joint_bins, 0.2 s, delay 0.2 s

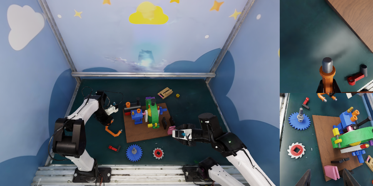R joints 26 39 44 -52 -28 -59, 152 -142 208, 34 69 -64, 91 -7 41, 49. L joints -4 94 66 -64 12 32, 271 245 81, -5 -20 -98, -61 -77 19, 13. Camera -132 60 879, 64 -2 -77, -1 -100 2

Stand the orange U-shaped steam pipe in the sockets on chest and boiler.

161 144 155 119 152 102 132 106 122 138 115 151 63 0
